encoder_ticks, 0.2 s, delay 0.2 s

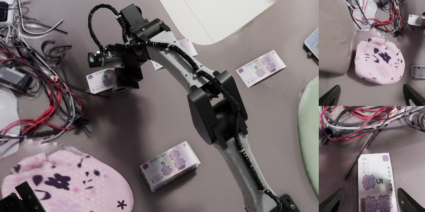R joints 5 147 127 -55 -36 -65, 536 -58 33, 17 60 -79, 96 -27 0, 81. L joints 13 78 99 -83 7 10, 283 245 305, 48 -2 -88, 1 -100 2, 94. Camera 113 32 950, 29 -17 -94, -50 -87 0
2099,3717,3490,1423,1643,1309,81,2196,2937,3169,1106,2127,2167,94

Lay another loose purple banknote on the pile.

2089,3731,3496,1446,1632,1315,82,2196,2937,3169,1106,2127,2167,94
